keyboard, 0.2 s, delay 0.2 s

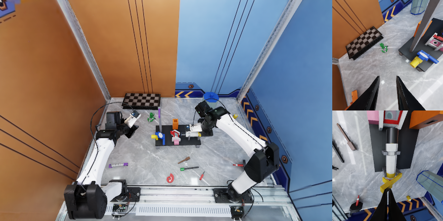R 211 725 435, -2 97 23, -4 -23 97, 2. L -192 691 460, 37 66 65, 75 21 -63, 35. Camera 897, -1 77 64, 100 1 0

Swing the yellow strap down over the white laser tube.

R> f5 s3 L> x1
